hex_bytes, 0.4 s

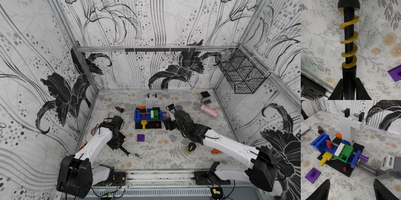R 109 685 428, -41 53 74, 88 1 48, 73. L -207 817 301, 2 100 0, 63 -1 78, 17. Camera 895, 0 77 64, 100 1 0

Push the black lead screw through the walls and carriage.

8008008008008008003A28B98757F17FD811B99FFF
